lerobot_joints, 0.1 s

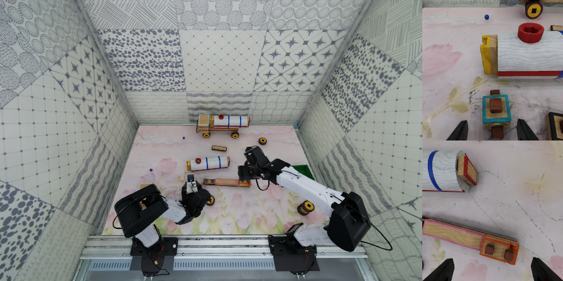R joints 34 81 60 -40 7 24, 298 -125 133, 45 17 -88, 17 -98 -10, 75. L joints -54 93 19 32 -57 -33, 279 158 48, 90 16 -40, 16 -99 -4, 48. Camera -112 59 894, 63 -1 -78, -1 -100 0
{"right_j1.pos": 34.0, "right_j2.pos": 81.3, "right_j3.pos": 59.8, "right_j4.pos": -40.1, "right_j5.pos": 7.3, "right_j6.pos": 24.3, "right_grip.pos": 86, "left_j1.pos": -53.8, "left_j2.pos": 92.9, "left_j3.pos": 19.2, "left_j4.pos": 31.7, "left_j5.pos": -57.2, "left_j6.pos": -33.3, "left_grip.pos": 55}

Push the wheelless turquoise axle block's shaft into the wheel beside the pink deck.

{"right_j1.pos": 34.0, "right_j2.pos": 81.3, "right_j3.pos": 59.8, "right_j4.pos": -40.1, "right_j5.pos": 7.3, "right_j6.pos": 24.3, "right_grip.pos": 87, "left_j1.pos": -54.6, "left_j2.pos": 95.8, "left_j3.pos": 20.5, "left_j4.pos": 35.4, "left_j5.pos": -60.9, "left_j6.pos": -35.3, "left_grip.pos": 57}
